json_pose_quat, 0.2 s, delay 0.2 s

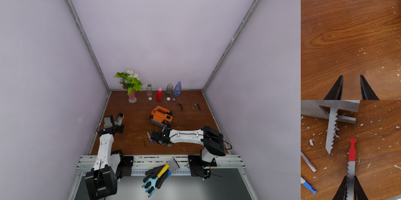R 151 -40 50, 32 -11 -94, -33 -94 0, 12. L 239 317 112, 55 -15 -82, -26 -97 0, 29. Camera -116 87 895, 63 -1 -78, -1 -100 1
{"right": {"position": [0.151, -0.040, 0.050], "rotation": [0.029, 0.971, -0.166, 0.170], "gripper": 0.012}, "left": {"position": [0.239, 0.317, 0.112], "rotation": [0.039, 0.945, -0.125, 0.299], "gripper": 0.029}}

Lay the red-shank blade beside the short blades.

{"right": {"position": [0.145, -0.048, 0.055], "rotation": [0.035, 0.971, -0.163, 0.170], "gripper": 0.000}, "left": {"rotation": [0.040, 0.945, -0.125, 0.299], "gripper": 0.030}}
